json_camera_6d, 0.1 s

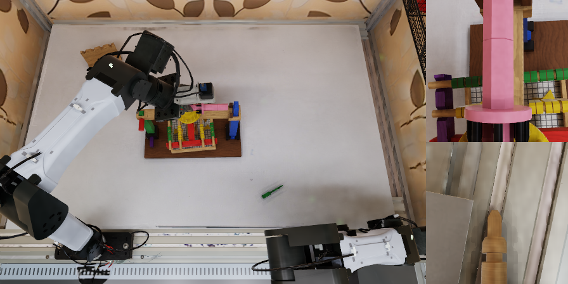R 463 259 789, 40 23 89, 18 93 -32, 21. L -61 -88 722, 50 14 85, 2 98 -18, 16. Camera 856, 0 -33 -94
{"right": {"position": [0.463, 0.259, 0.789], "rotation": [0.898, -0.290, -0.330, 0.182, 0.929, -0.321], "gripper": 0.021}, "left": {"position": [-0.061, -0.088, 0.722], "rotation": [0.865, -0.104, -0.490, 0.019, 0.984, -0.175], "gripper": 0.016}}

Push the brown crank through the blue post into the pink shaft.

{"right": {"position": [0.462, 0.253, 0.770], "rotation": [0.900, -0.289, -0.328, 0.182, 0.930, -0.320], "gripper": 0.000}, "left": {"position": [-0.061, -0.088, 0.721], "rotation": [0.865, -0.104, -0.490, 0.019, 0.984, -0.175], "gripper": 0.000}}
